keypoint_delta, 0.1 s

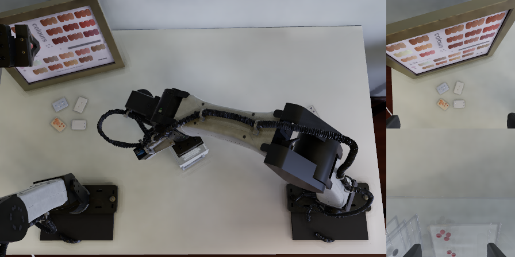R -48 825 151, 2 100 -1, -51 2 86, 57. L -352 556 273, 2 90 44, 100 -1 -3, 93. Camera 851, -2 98 20, 100 3 0

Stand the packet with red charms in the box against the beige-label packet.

R498500502497500504502500496 L500500500504500500495500500
